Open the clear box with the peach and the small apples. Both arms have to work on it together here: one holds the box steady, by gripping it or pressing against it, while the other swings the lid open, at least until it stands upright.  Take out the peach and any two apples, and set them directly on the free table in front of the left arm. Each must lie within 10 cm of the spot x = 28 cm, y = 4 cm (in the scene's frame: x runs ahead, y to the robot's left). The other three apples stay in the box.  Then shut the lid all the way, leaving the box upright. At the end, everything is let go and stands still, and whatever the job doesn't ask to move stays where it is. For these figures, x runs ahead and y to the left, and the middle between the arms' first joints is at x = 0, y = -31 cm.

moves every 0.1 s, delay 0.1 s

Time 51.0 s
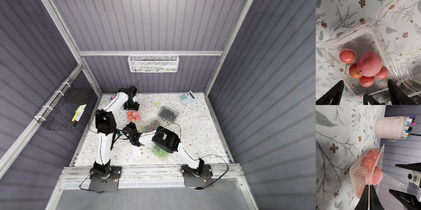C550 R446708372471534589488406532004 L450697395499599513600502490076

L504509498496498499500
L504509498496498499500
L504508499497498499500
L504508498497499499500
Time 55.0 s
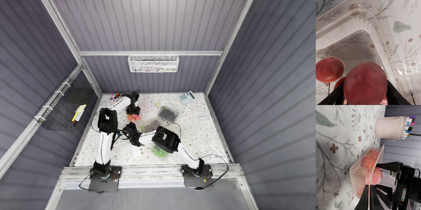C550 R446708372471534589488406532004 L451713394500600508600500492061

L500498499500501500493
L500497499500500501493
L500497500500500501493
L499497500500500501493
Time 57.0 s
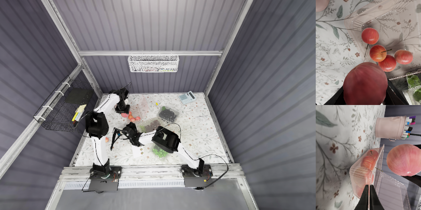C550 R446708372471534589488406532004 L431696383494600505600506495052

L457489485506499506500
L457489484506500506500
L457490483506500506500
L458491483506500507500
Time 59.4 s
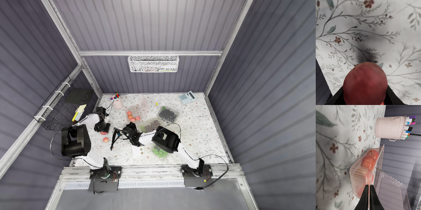C550 R446708372471534589488406532004 L394712353477597505597523500052

L496503501502499502500
L496503500
L496503500
L496502500
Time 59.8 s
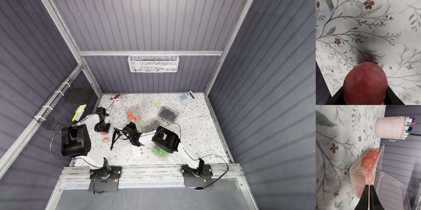C550 R446708372471534589488406532004 L394713353477597506597523501052

L497500501
L498500501
hold
hold
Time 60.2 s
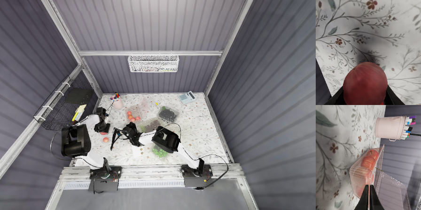C550 R446708372471534589488406532004 L393713353475597507597525501052

hold
hold
L500499499500500500528
L500499499500500500528
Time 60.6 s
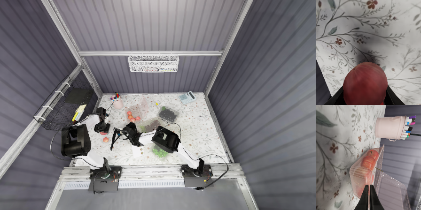C550 R446708372471534589488406532004 L393713353475597507597525501064

L500499499500500500516
hold
hold
hold
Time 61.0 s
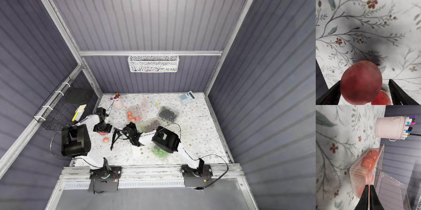C550 R446708372471534589488406532004 L393713353475597507597525501079

L500483500
L500467500
L503450504501501500500
L505439509502502500500
L515452516500508498500
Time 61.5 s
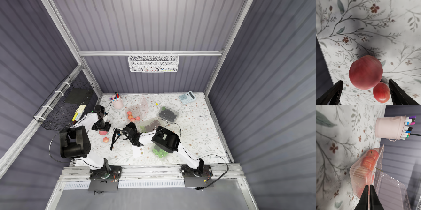C550 R446708372471534589488406532004 L392702355475596509597525502079

L525469520497513496500
L529486517495515495500
L532497521494517494500
L534502525495519493500
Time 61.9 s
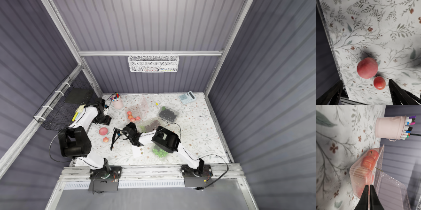C550 R446708372471534589488406532004 L398694362477597511597524491079

L529501523497516494500
L531501527498517493500
L532501529498518493500
L533501531498518493500
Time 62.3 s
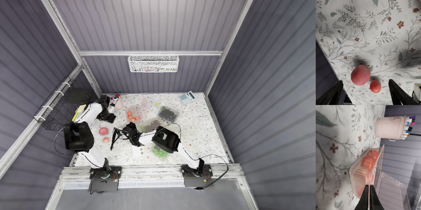C550 R446708372471534589488406532004 L405694369482598511595520475079

L536503532498519493495
L537504531497520492495
L533503527497518493493
L534504527497519493493
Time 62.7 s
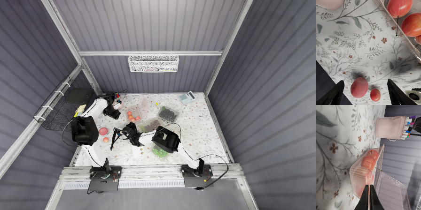C550 R446708372471534589488406532004 L414695380489599513590515459073

L536505527497520493493
L534505525497518493493
L534507524497518492493
L532507520496517493493
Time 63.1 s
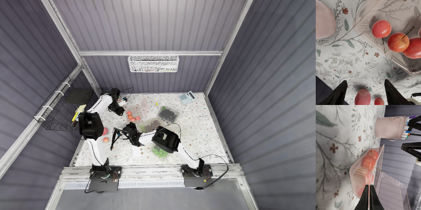C550 R446708372471534589488406532004 L421696388494599513583512446064

L530506520497516493493
L528505516497515494493
L523504509497511494494
L520504506497509495500
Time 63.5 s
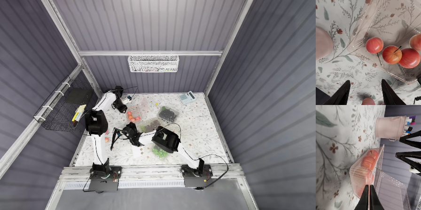C550 R446708372471534589488406532004 L427697395499599512575509435052

L519504506497508495500
L519505507497508495500
L519505506497508495500
L519506505497508496500
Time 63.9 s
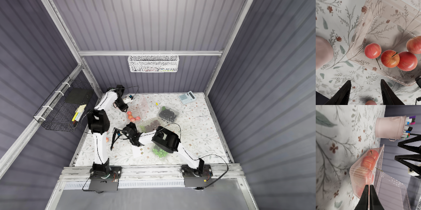C550 R446708372471534589488406532004 L429698397501599512572507431052

L518505505497507496500
L518505505497507496500
L517505503497506495500
L514505500497505496500
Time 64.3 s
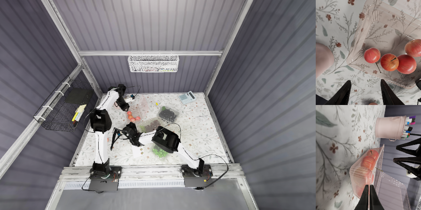C550 R446708372471534589488406532004 L432698400502599511569506428052

L513505499497504496500
L512504499498503496500
L512504500498503496500
L512504500498503496500
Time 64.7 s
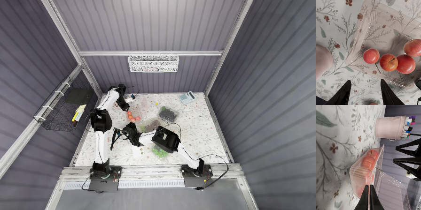C550 R446708372471534589488406532004 L432698399503599510568505427052

L512504500498503496500
L510504500499502497500
L507503499
L504501499
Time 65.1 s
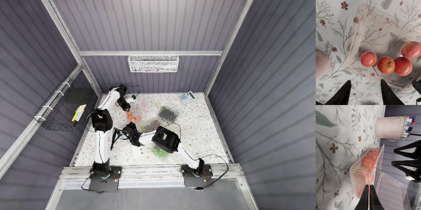C550 R446708372471534589488406532004 L435699399506599509567503426052

hold
hold
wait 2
L500512505498498501500
L502522509496496501500
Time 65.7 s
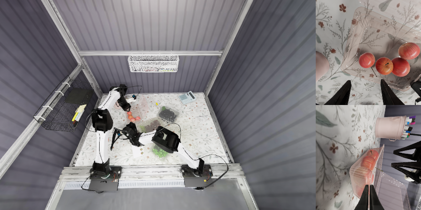C550 R446708372471534589488406532004 L435699399506599508567502425052

L502529510496495501500
L502529506497495501500
L501515502499496501500
L501511503501497500500
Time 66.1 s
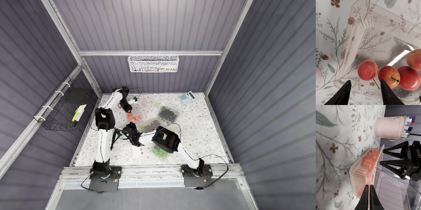C550 R446708372471534589488406532004 L436709401506600504568499427052

L501512503501497501500
L500514501
L500510501
L500508502
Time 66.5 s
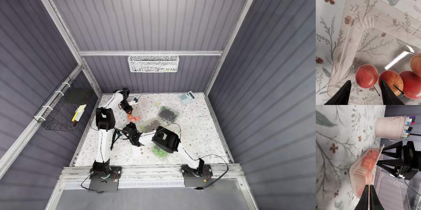C550 R446708372471534589488406532004 L436712401506600503568498427052

L499507503
L498508502
L498509501
L497509500
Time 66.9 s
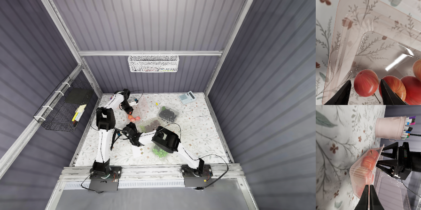C550 R446708372470534589488406532004 L437715402506600505568499427052

L496506499
L495503499
L496501499
L496500499
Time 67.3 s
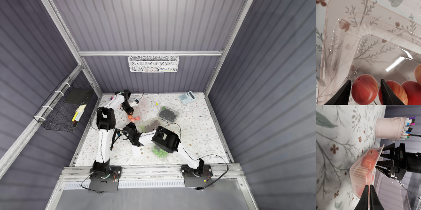C550 R446708372470534589488406532004 L438716402506600505568499427052

L496501498500497501500
L495500499500497501500
L496500498
L496497498
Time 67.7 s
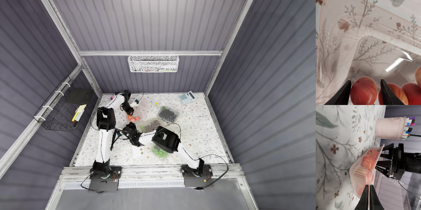C550 R446708372470534589488406532004 L438717402506600505569499427052

L496497498
L496497498
L496497499
L497496499
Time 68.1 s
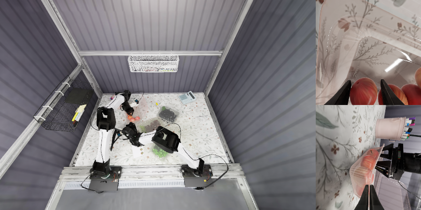C550 R445708372470534589488406532004 L438717401506600505570499428051

L497496499
L498496499
L498496499
L498497499
L498497499
L499498500
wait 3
